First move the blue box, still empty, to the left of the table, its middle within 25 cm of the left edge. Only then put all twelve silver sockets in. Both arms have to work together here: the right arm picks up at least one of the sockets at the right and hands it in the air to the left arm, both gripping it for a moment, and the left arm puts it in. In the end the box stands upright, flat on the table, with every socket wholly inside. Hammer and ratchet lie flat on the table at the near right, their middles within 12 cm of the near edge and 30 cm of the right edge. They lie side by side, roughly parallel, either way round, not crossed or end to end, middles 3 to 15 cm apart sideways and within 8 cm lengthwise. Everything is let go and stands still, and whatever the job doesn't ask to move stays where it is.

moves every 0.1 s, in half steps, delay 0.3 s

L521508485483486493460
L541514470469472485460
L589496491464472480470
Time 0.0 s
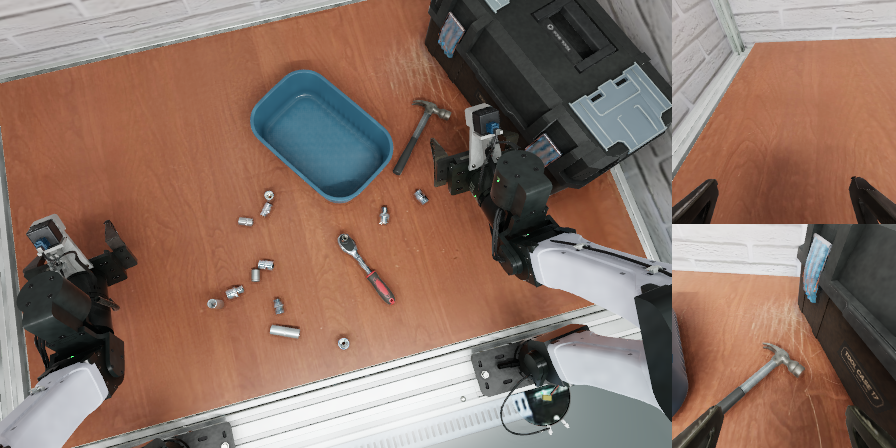C578 R547670325477543588596494528087 L391672280457545578590514541087

L617478513464472480491
L633486522461470475495
L634502511454466471500
L626520501451460466500
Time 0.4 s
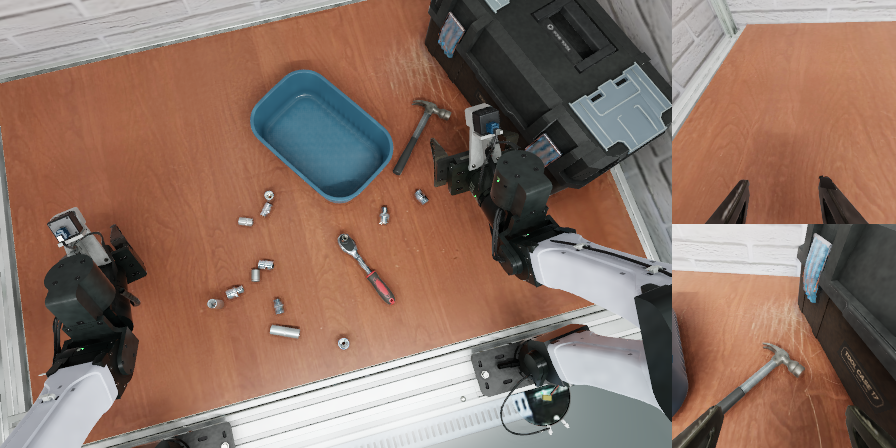C578 R547670325477543588596494528087 L406669283458556571590512543040

L623526498448458463500
L625520499453456460500
L626512503458456457500
L631512507464458457500
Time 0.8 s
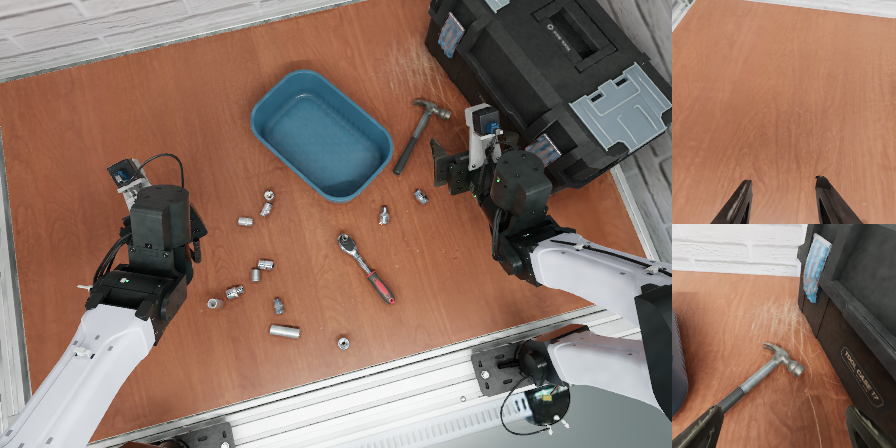C578 R547670325477543588596494528087 L429665293464571560588503548040

L635514508466460456500
L637516514473466462500
L637516521480472468500
L610522513483480479500
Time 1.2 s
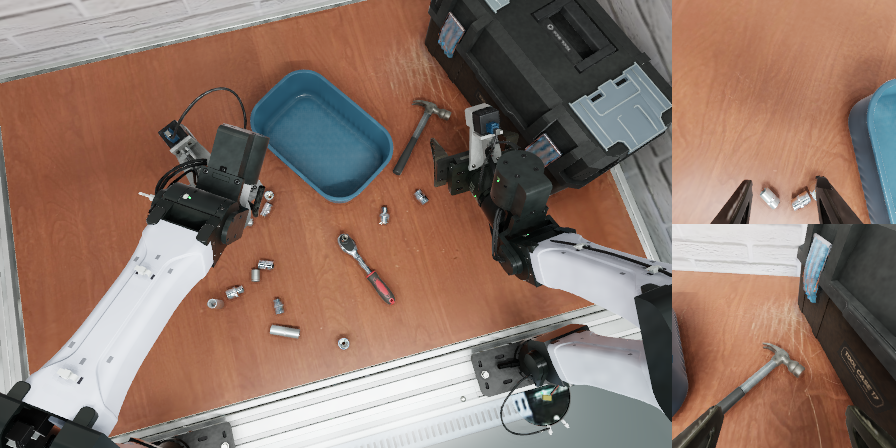C578 R547670325477543588596494528087 L456664303476587544577489563040

L584528504485486488500
L539526488485490496500
L509520482487492501500
L493514479489494503500
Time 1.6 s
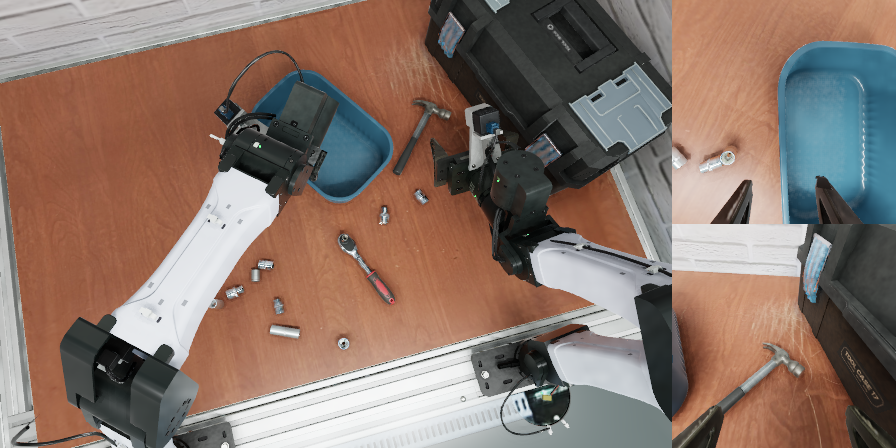C578 R547670325477543588596494528087 L476665311487590540569479569040

L492508483491496504500
L494508484491498504500
L493508486493498504500
L494506490495500505500
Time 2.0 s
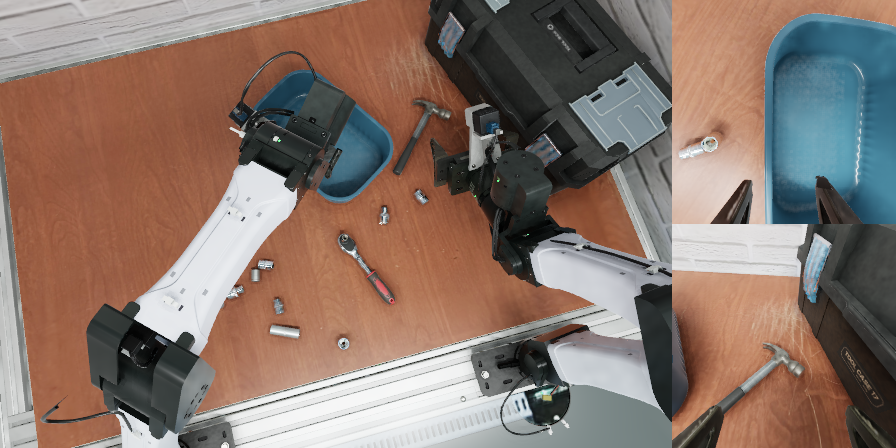C578 R547670325477543588596494528087 L479667310488592538566479572040

L498506493
L499504498
hold
hold
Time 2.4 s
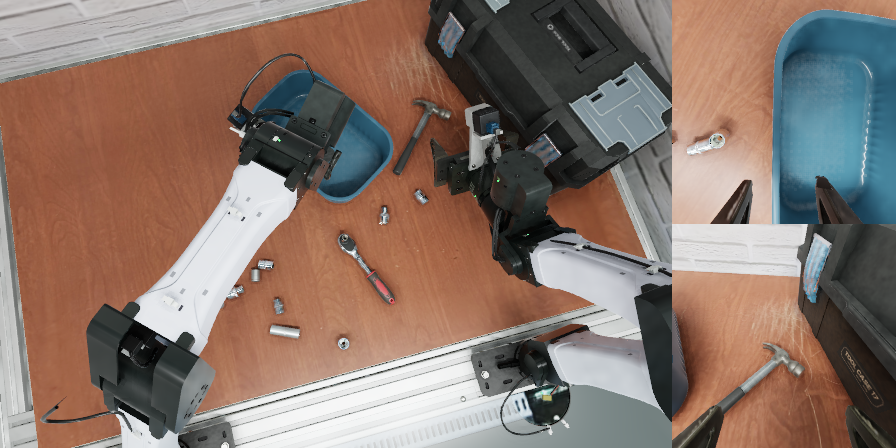C578 R547670325477543588596494528087 L479667309487593535566482573040

hold
hold
hold
L501512511
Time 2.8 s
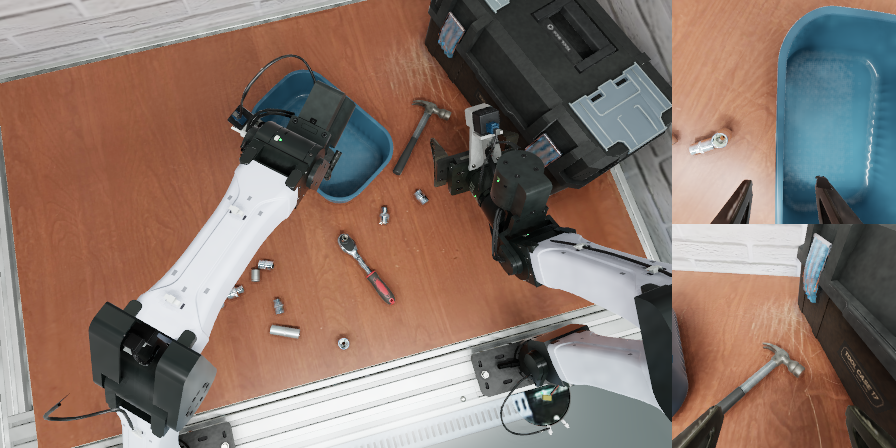C578 R547670325477543588596494528087 L479668309486593534566483573040

L501526519504500499500
L497542520
L491552518
L486554515500500500500
L486552515
L486542513
L485532508498500501500
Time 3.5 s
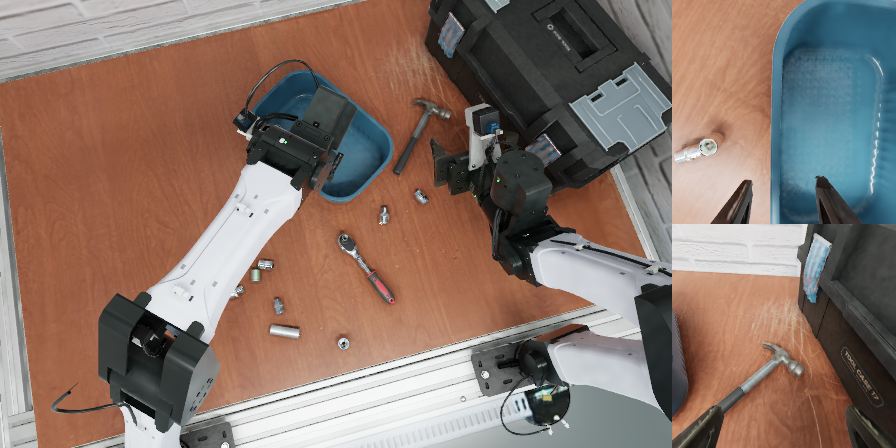C578 R547670325477543588596494528087 L479674310486593534566483573040

L488522505
L490516506
L490508506
L490504506
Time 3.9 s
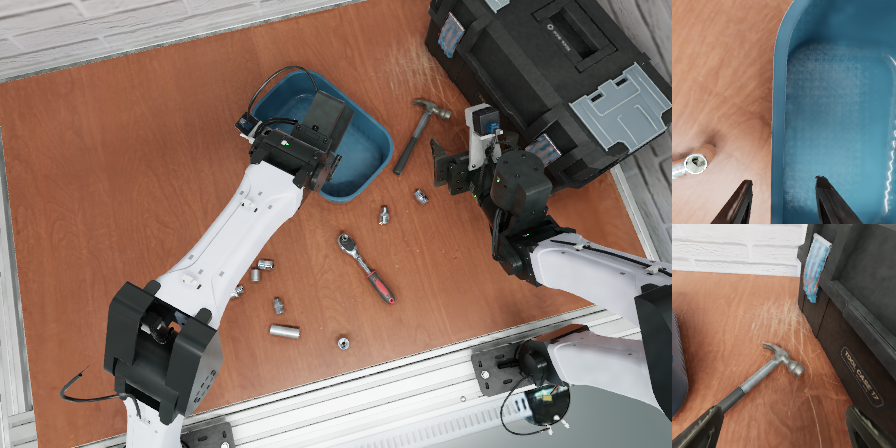C578 R547670325477543588596494528087 L478678311486593534566483573040

L490502506
L490502506
L493502504
L495502503
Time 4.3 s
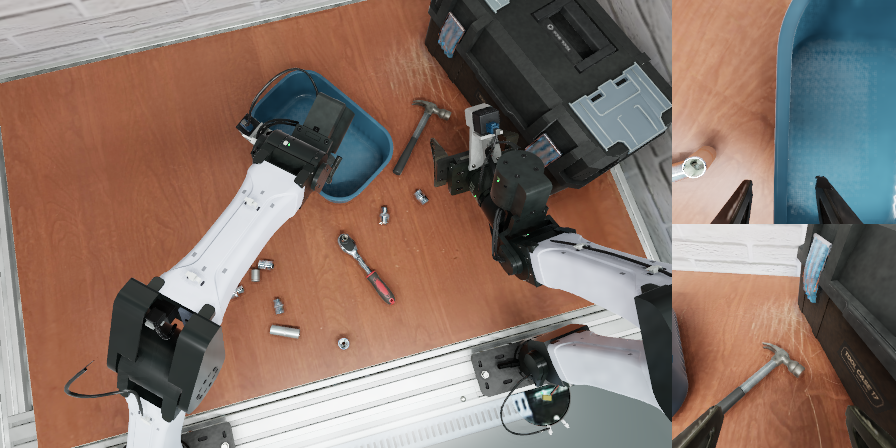C578 R547670325477543588596494528087 L478679311485593533566484573040

hold
L501504496
L501504496
L501502496
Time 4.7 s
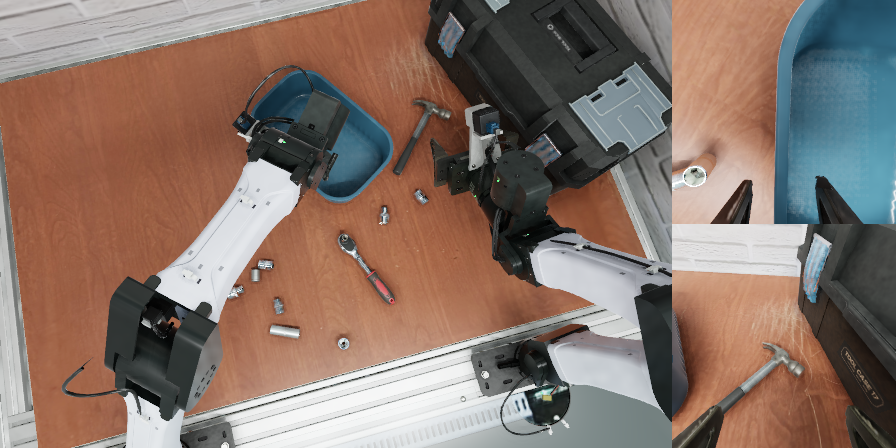C578 R547670325477543588596494528087 L477679312485593534566484573040

hold
hold
L501500498500500500460
L501500498501500498460
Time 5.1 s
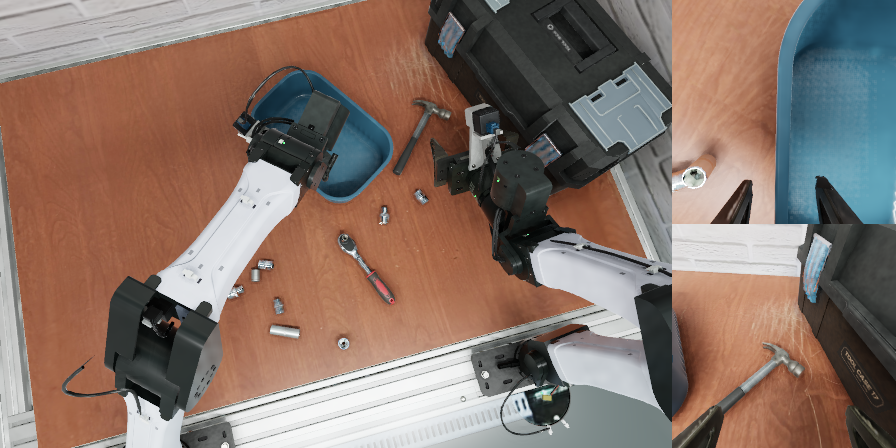C578 R547670325477543588596494528087 L477679312485593534567484573040

L501500498500500500482
L501500498500500500494
L501500498500500500494
L501498498500500500493
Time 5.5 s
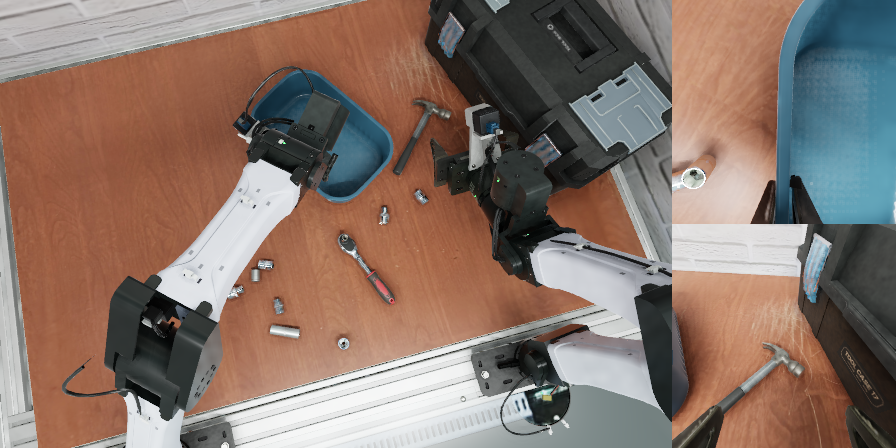C578 R547670325477543588596494528087 L477679312485593534567484573007

R496518455479502492460 L494480492498500499494
R489534410457504484460 L488462484496502501494
R468530365440496477472 L461424475500500500494
R452528342431490473492 L436388470505498497494
R450532341420486466500 L395384451507494496494
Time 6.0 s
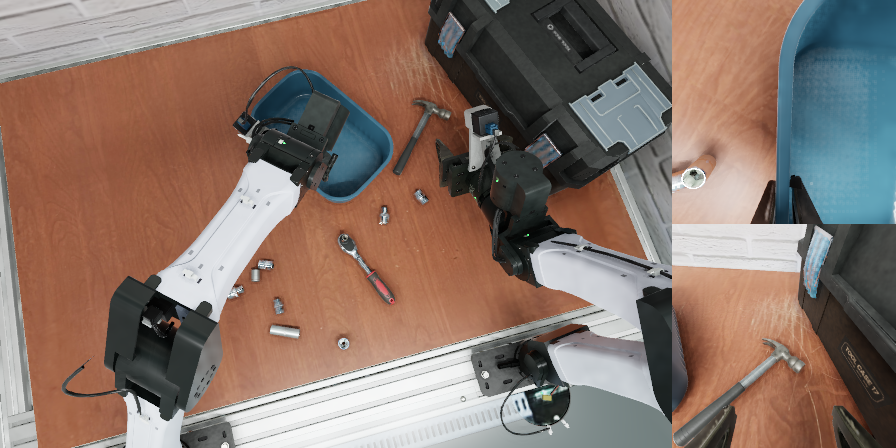C578 R546671321478549584596493529048 L477679312485593534567484573007

R456536343415486460500 L372392446514490495494
R465538347412488457500 L359428433511490497494
R467536348413488454500 L362454438511490499500
R457540354417486455500 L368472437509494498500
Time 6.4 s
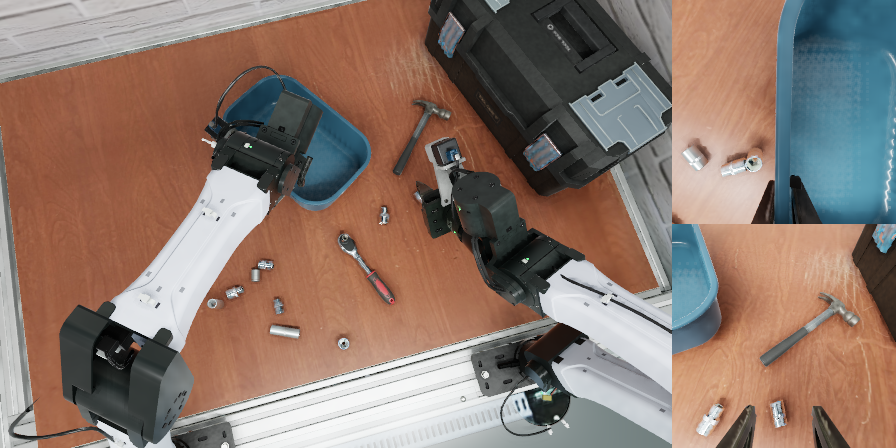C578 R533670302473570566591495542041 L465671304485594530565487575005

R445538359424486459500 L371476442511494499500
R451548375435488464500 L371470448515496498497
R461556392446490469500 L369464454519496499497
R482556421459494474500 L367468462522496502497
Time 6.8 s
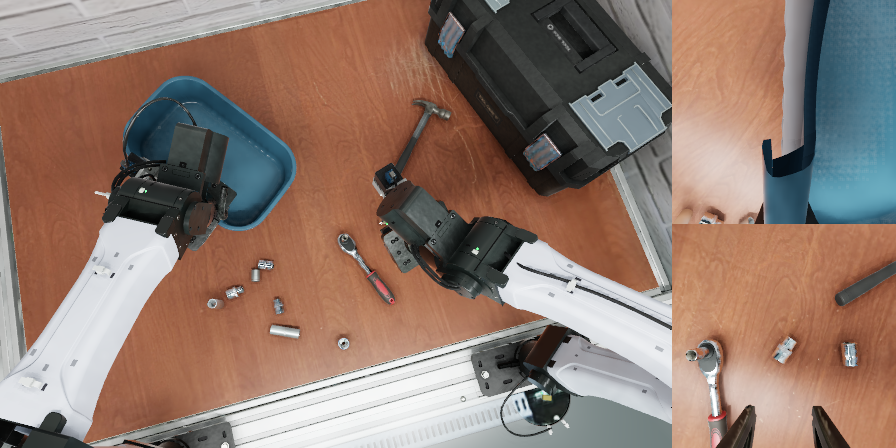C578 R520673282483593532584496555041 L440667288482595526558489581003

R494552445470498480500 L364476467524494504497
R501536467481500487500 L376502468520494503497
R502528478488500491500 L390526470515494504497
R502518484493500494500 L426536484514498504497
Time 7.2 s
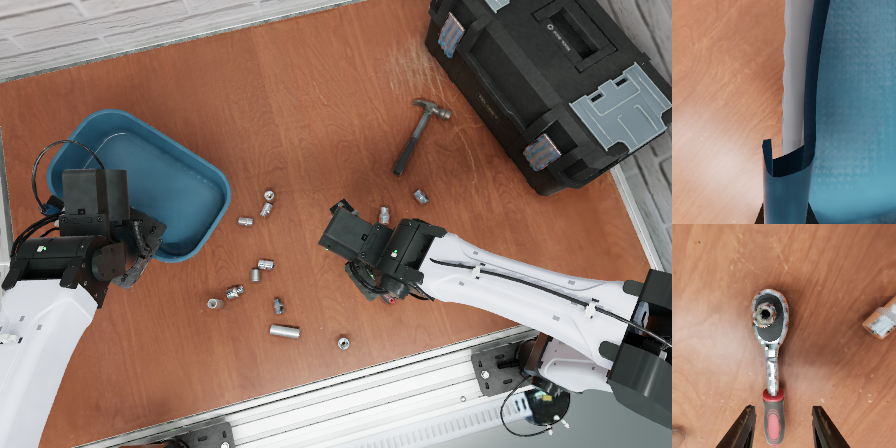C578 R512683268495600507579499561041 L417667275481595526551487585003

R502514486495500495500 L452536500514502504497
R506510487495500495500 L474520520515504504497
R509508488494500492500 L482512528515504504497
R509506488494500492500 L484506529514502504497
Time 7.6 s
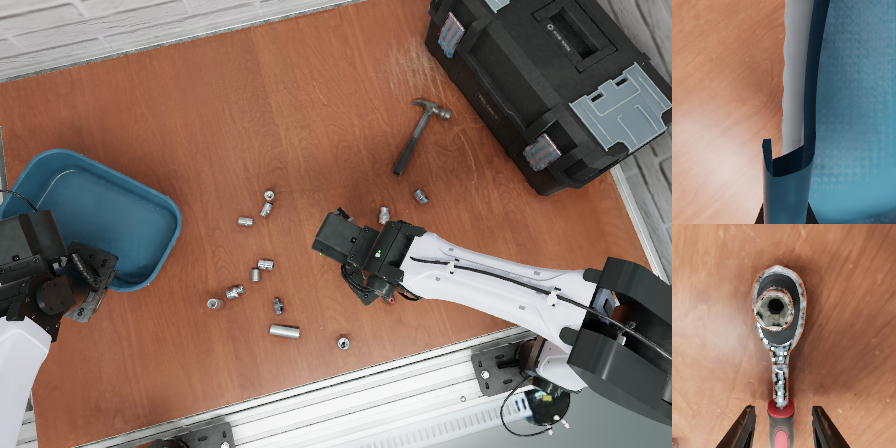C578 R512688266499600503579500561041 L400675264479595524543487589003

R509506488496500493500 L487506524510502503497
R509504488495500495500 L488498522509502505497
R509502490495500495500 L490492522509502505497
R508500492497500495500 L490488522509500505497
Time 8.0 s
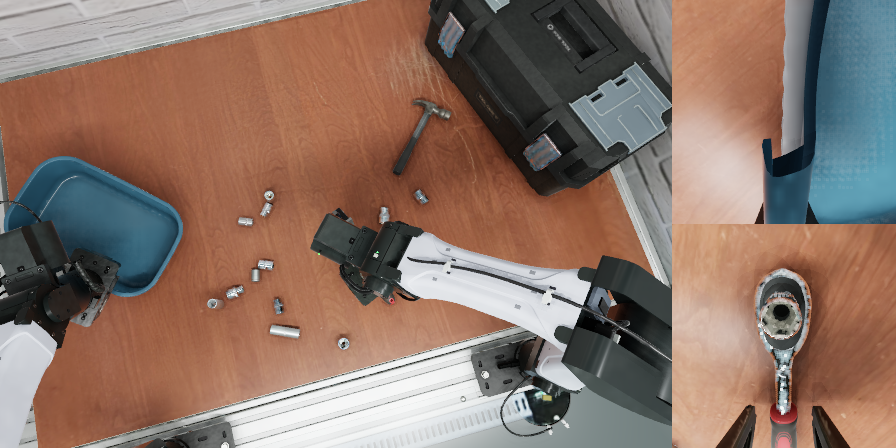C578 R512689266499600502579499561041 L399680264480595526545486588003

R508502494 L490488522510500503497
R503500497 L490488522510500503497
L490488520508500502497
L493488519507500504497
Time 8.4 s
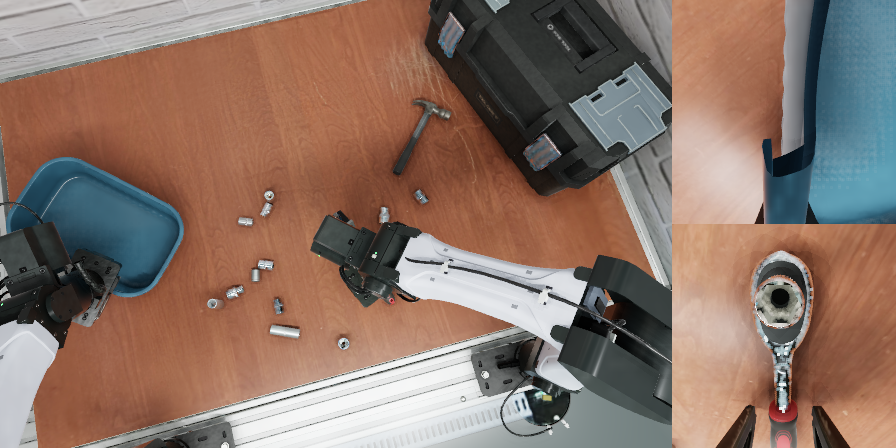C578 R513689264501600500579499561041 L399681264480594526545486588003

L494490515
L494490513
L495492509
L496492507
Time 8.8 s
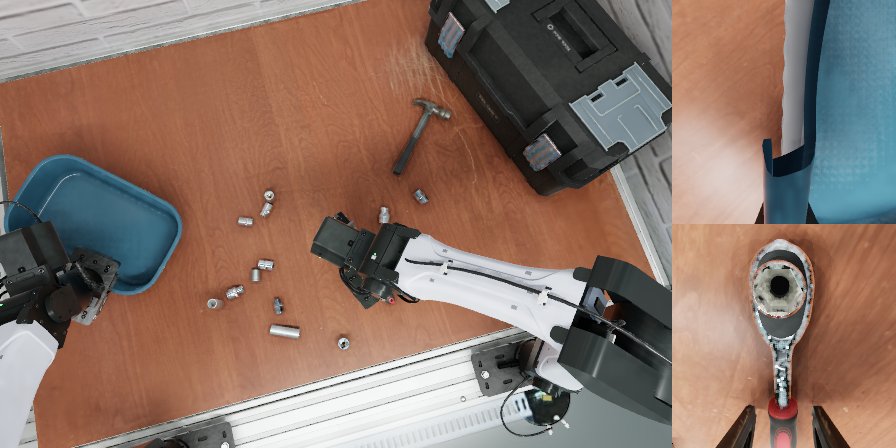C578 R513689264502600500579499561041 L398680265479594528545484588003

L498494508
L498494506
hold
hold
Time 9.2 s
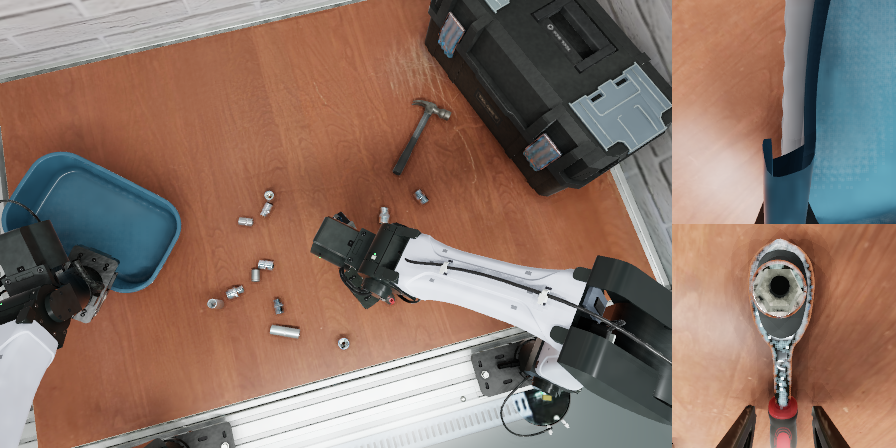C578 R513689264502600500579499561041 L398680266479593529546483587003

hold
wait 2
R498500501500500500466
R498500501500500500466
R499498502500500500483
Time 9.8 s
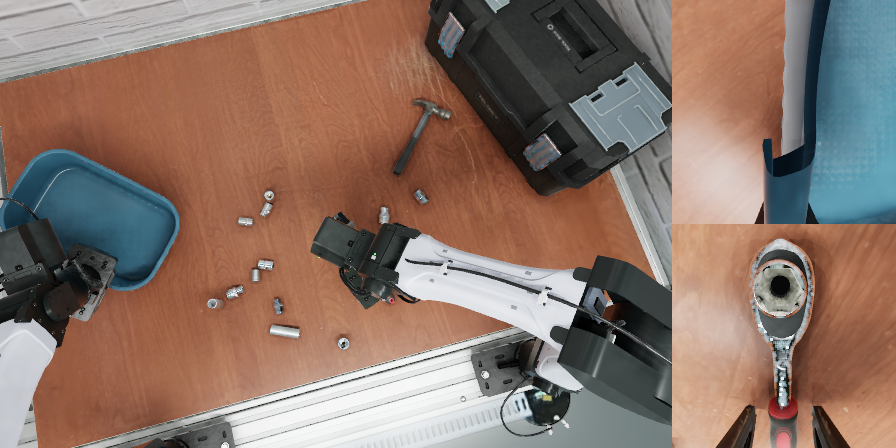C578 R513689264502600500579499561041 L397679267478593530546483587003

R498498501499500502488
R498498501499500502488
R498500499499500502488
R518486496499500498490 L514506493495502488497
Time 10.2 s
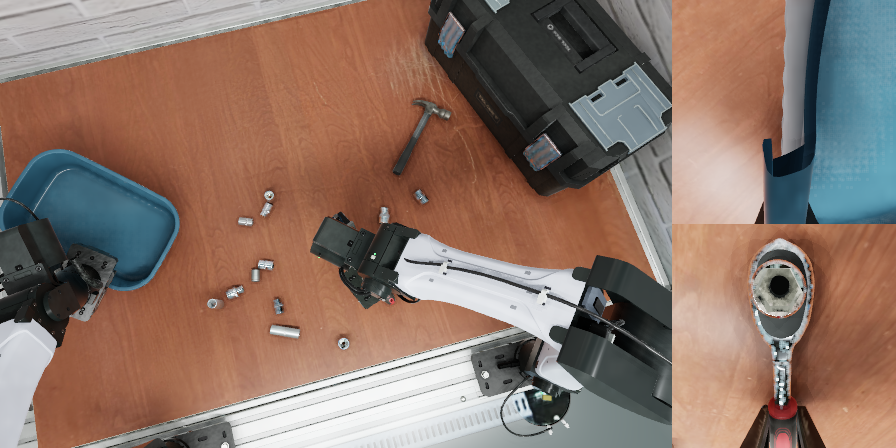C578 R513689264502600500579498561020 L397679267478593530545483587003

R539472492495498495490 L530512489491506479497
R578450494497504495490 L544528483486508469497
R614430494499510498490 L550544476481508464497
R648432499500516500490 L544544477482506466497
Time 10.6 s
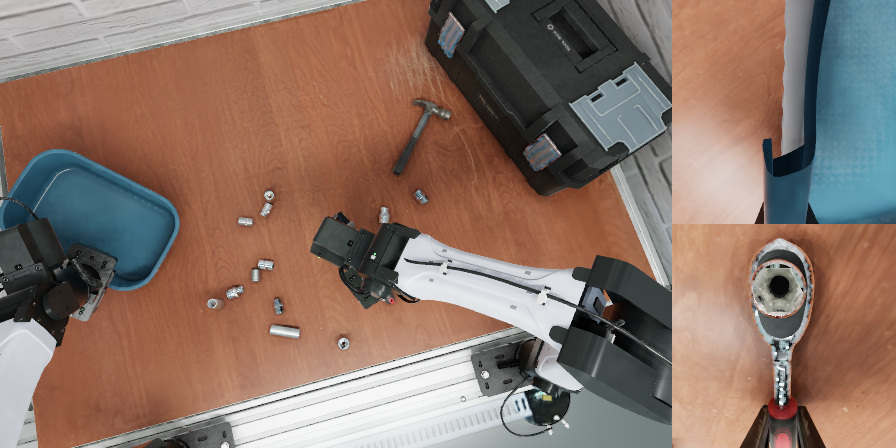C578 R513689264502600500579498561020 L398679267479593529546483587003

R663448496500516500490 L536534483487506472497
R670476492499514498490 L526520488493504481497
R667494487497512497490 L519512493497504487497
R661508494501514498490 L515510492496504491497
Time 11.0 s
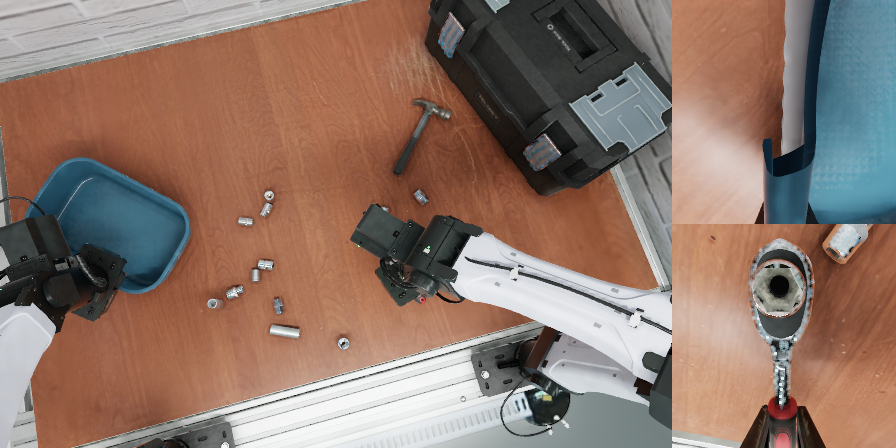C578 R529680265500600501584499555020 L402684265492597522545484588003

R655516501502514501490 L515510492496504491497
R639530500502514501490 L513510491496502493497
R623540496502512499490 L512508493498502493497
R588542491501504498490 L510506492498502493497
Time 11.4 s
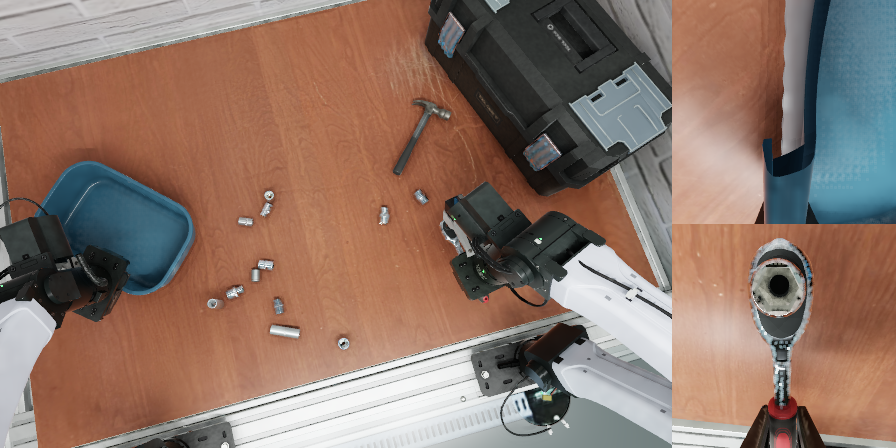C578 R556678266500600501592499540020 L403686264496598520545484588003

R562540494502498501490 L510506492498502493497
R537532500504494501490 L510506492498502493497
R525528500504494501490 L508506492497502495497
R515522498502494501490 L508506492
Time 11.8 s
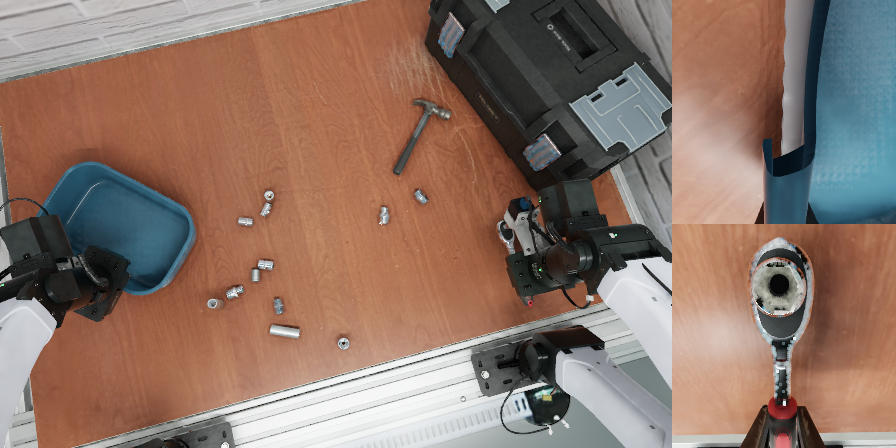C578 R576684265502600499597499524020 L404686264497598520545484588003

R510518494 L506504493
R506514493 L504504493
R504510493 L504504495
R502508494 L502504494
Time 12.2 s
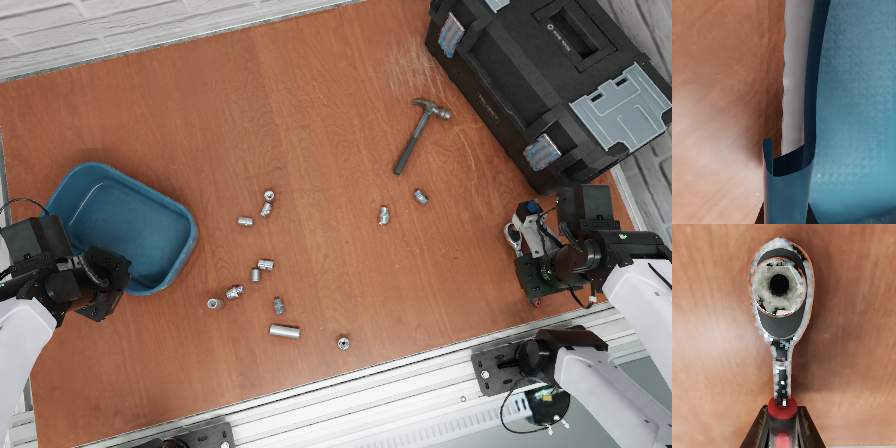C578 R580687265502600499597499525020 L405686264498598520545483588003

R502506494 L501504496
R502506494 L501502496
R502506492 L501502496
R500504494 L501502496
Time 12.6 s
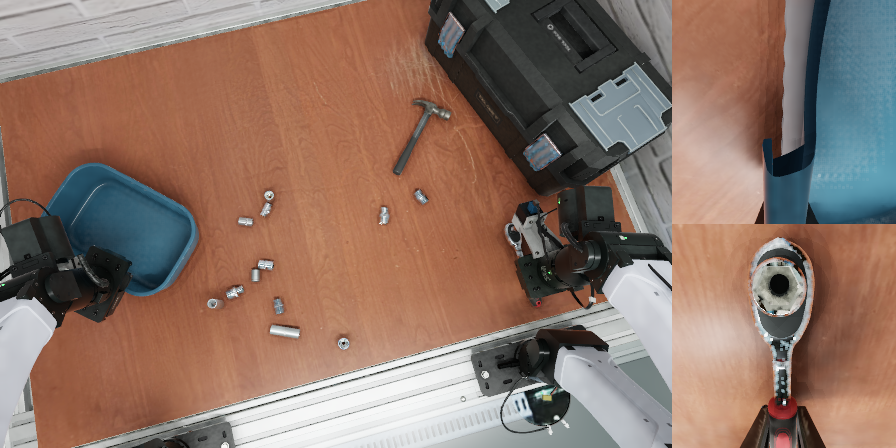C578 R580688265502600500596498526020 L405687264499598520545483587003

L501502496
hold
hold
hold
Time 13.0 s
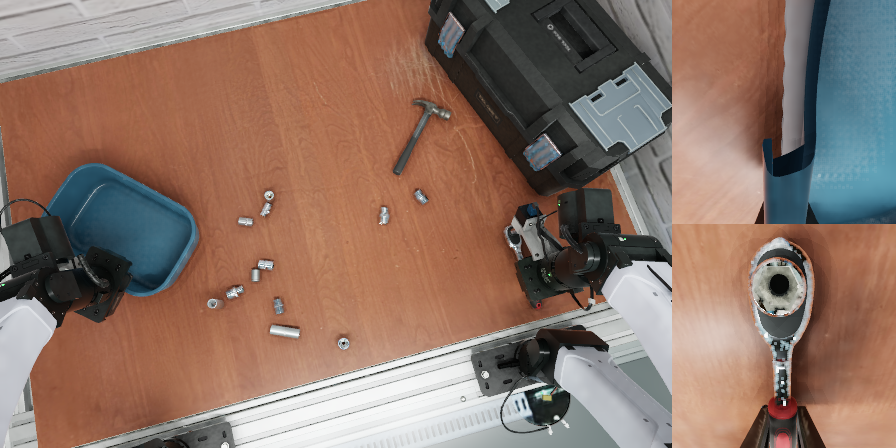C578 R580689264501600499596499527020 L405687264499598519545483587003

hold
hold
hold
R500500500499500502518 L501500498500500500530
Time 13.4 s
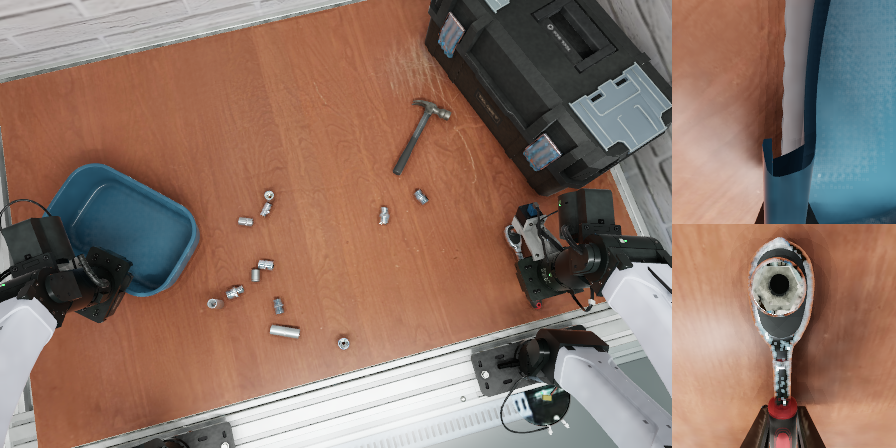C578 R580689264502600500596499527020 L405687264500598519545483587003

R500500500499500502518 L501500498500500500530
R492464512504516501512 L510464472489500495521
R487430525508532500500 L517424451479500492500
R458410578522544502500 L510366461485492496509
R433410617532546505500 L500324485494484500509
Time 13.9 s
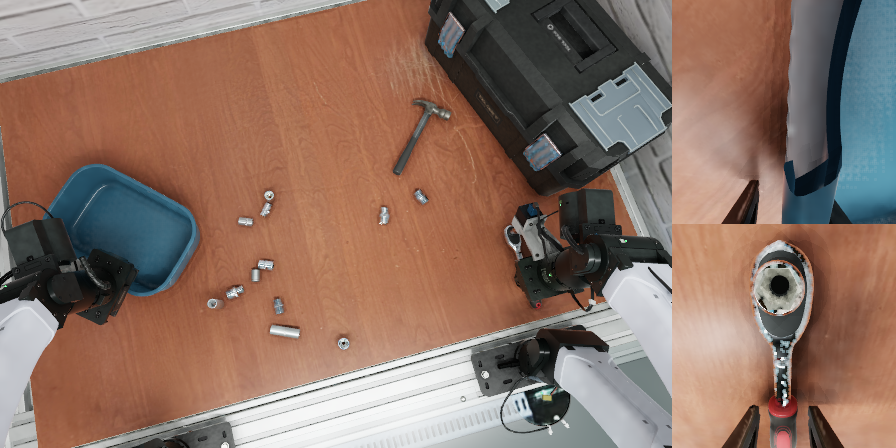C578 R580688264501600500597499526036 L406687262500598518545484588031

R415446630532550505500 L543346487493484502505
R412474634532558503500 L595386472485484502500
R415490639537564500500 L649444454476490498500
R415490647544568497500 L666470454476490496500
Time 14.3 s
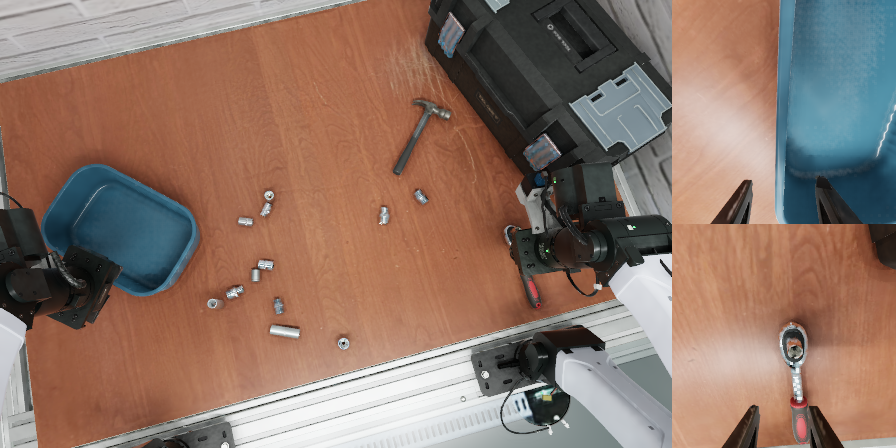C578 R572676277499599513599499514036 L406668262500599517543485589040

R414486655549568495500 L659496471486494498500
R413486659552566493500 L651514487494500498500
R410492662550560491500 L596558489496496501500
R412500663550554491500 L543600485491490504500
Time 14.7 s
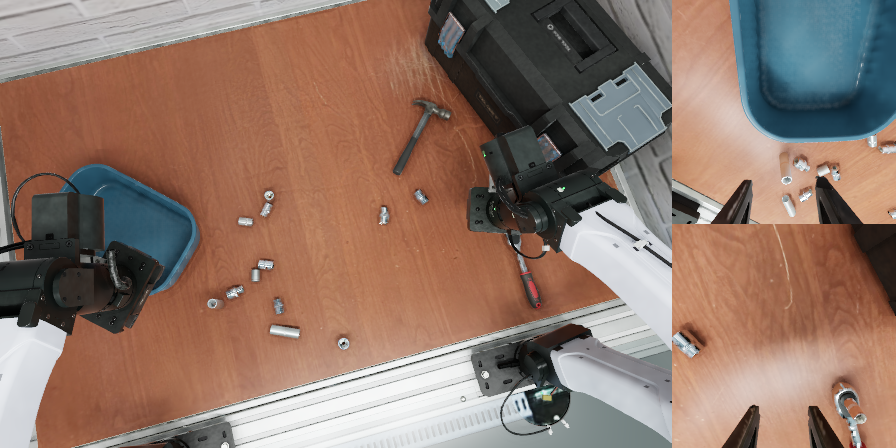C578 R554676297505596526599498490036 L434660258502600507548493588040

R431518649542546491500 L504606486488486505500
R450532631536540491500 L498584499495490505500
R482538599527530491500 L498550514503492503500
R497538574521524491500 L500534516506494502500
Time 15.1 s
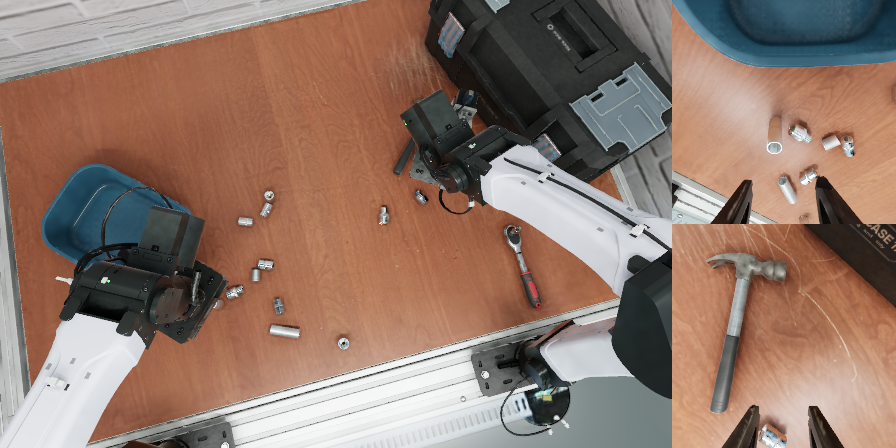C578 R540678317515591540596498470036 L446670253502600501550498586040

R507528550517516492500 L497524510503496503500
R509520542514514493500 L496520505
R510514534512510493500 L497512503
R511512530510508492500 L497506503
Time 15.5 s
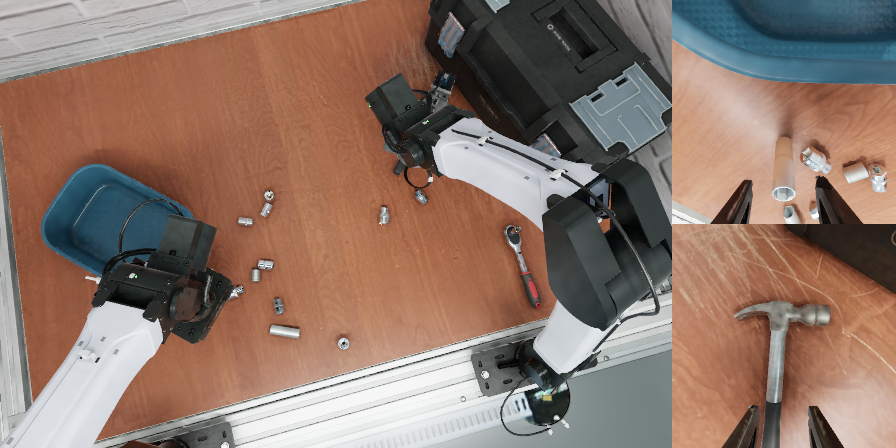C578 R534686329522587545591498460036 L446679252502600499548500588040

R512508526510508494500 L497504503
R513504522510508494500 L496504501
R511502520508508494500 L496502501
R512502518508508494500 L496502499
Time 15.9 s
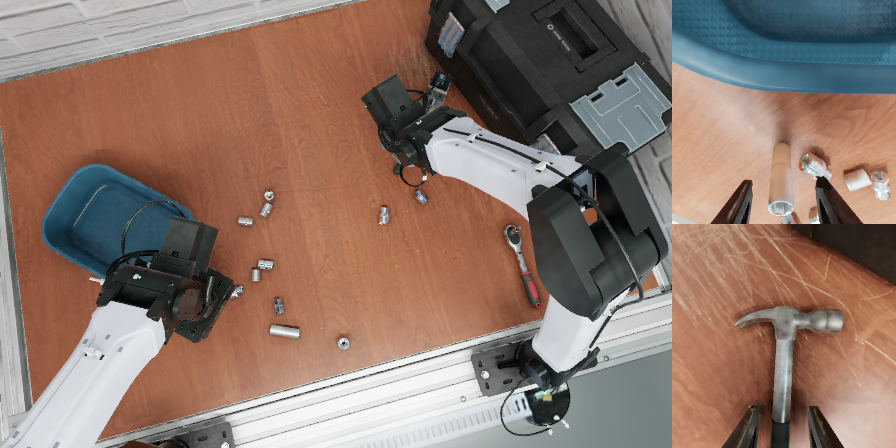C578 R534688331523586546591498458036 L446681253502600500548499588040

R512502518506508491500
R512502518506506491500
R508502515506506493500
R509502506505504497500
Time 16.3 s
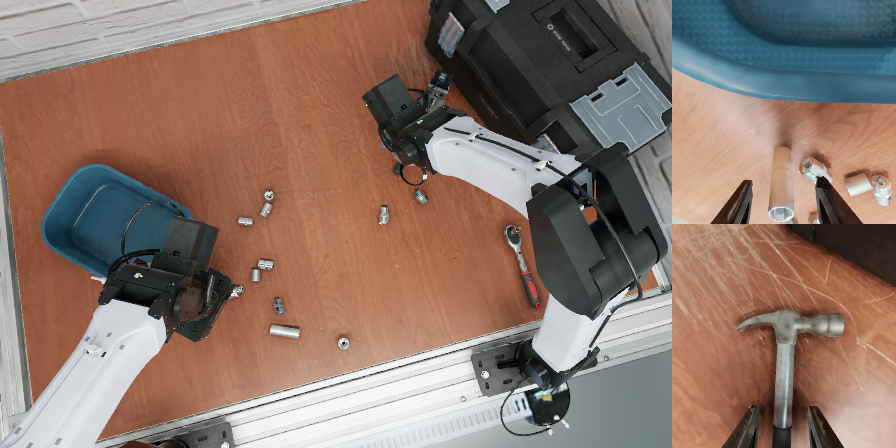C578 R534688332523585547590499457036 L445681253500600499547500588040

R505500505
hold
hold
R499502496
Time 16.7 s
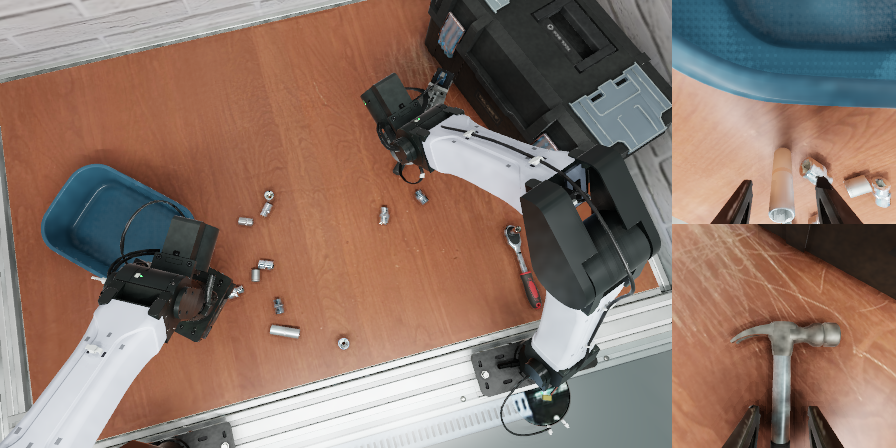C578 R535688334526583548589498455036 L445681253500600499547500589040

R499502496
R499502496
R499502496
R499502496
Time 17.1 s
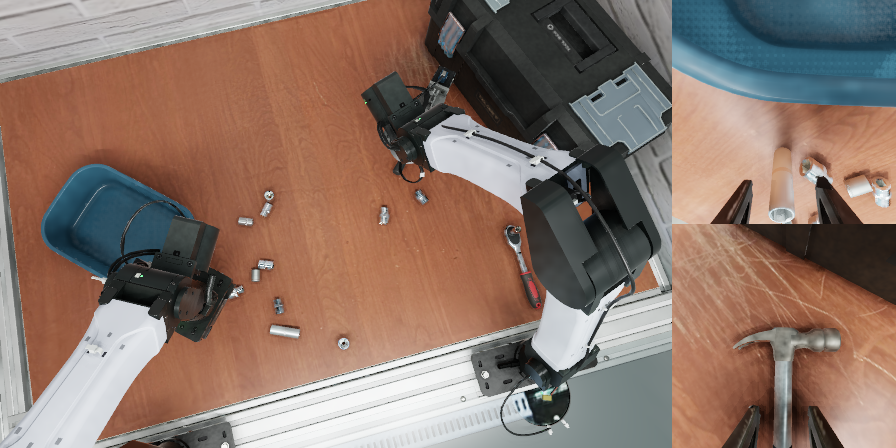C578 R536688334526583549589498455036 L445681253500600499547501588040

R501502496
R501502496
R501502496498500499464 L502498501500500500466
R499502498498500499464 L501498502500500500466
R501502498498500499486 L501498502500500500483
R501502498498498499488 L500500500500500500492
R501502498498500499488 L499498502500500500492
R499502498498498499488 L499498502500500500492
